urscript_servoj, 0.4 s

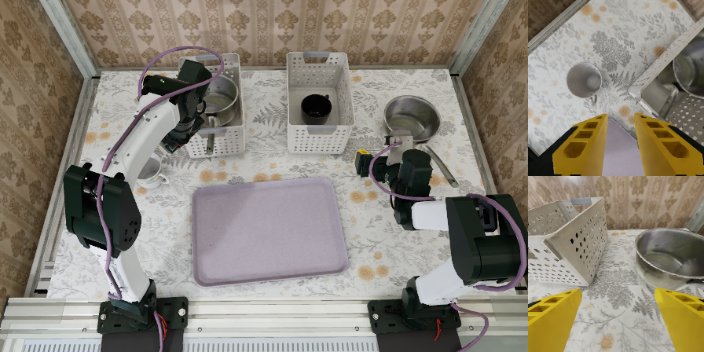R joints 0 89 23 43 -4 2, 386 -270 87, 91 13 -40, 11 -99 -6, 94. L joints -22 103 95 -70 -21 -68, 374 241 175, 29 29 -91, 77 -64 4, 33. Camera -161 28 956, 48 0 -88, 0 -100 0
servoj([-0.0039, 1.5548, 0.3949, 0.7528, -0.0698, 0.0343]) # right
rq_move(0) # right
servoj([-0.3872, 1.7890, 1.6508, -1.2290, -0.3734, -1.1798]) # left
rq_move(165) # left

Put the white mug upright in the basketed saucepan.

servoj([-0.3147, 1.7106, 1.4659, -1.2068, -0.4861, -1.5258]) # left
rq_move(163) # left
